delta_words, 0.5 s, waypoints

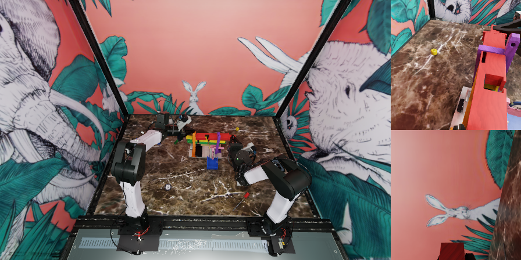R 220 714 539, -1 0 100, 2 100 0, 16. L -6 691 571, 93 29 23, 25 -1 -97, 0. Camera 874, 1 77 64, 100 -1 0

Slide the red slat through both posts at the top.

R right 2 down 1 near 4 cw 2 close 3 L left 4 down 30 near 4 tipnear 5 ccw 2 tipleft 3
